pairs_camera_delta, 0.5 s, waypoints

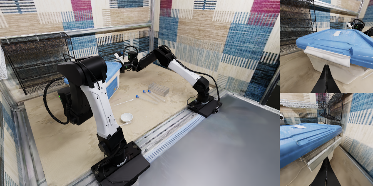R -214 -182 1098, -91 24 -35, -42 -48 77, 0. L -314 -4 796, -11 -46 88, 99 -6 10, 0. Camera 564, 0 -84 -54

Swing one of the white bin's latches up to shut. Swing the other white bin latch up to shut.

R: position x=+1 y=-35 z=-24 rotation rx=+0.4 ry=+0.0 rz=+0.7 | L: position x=-1 y=-28 z=-14 rotation rx=+0.0 ry=-0.1 rz=-0.9
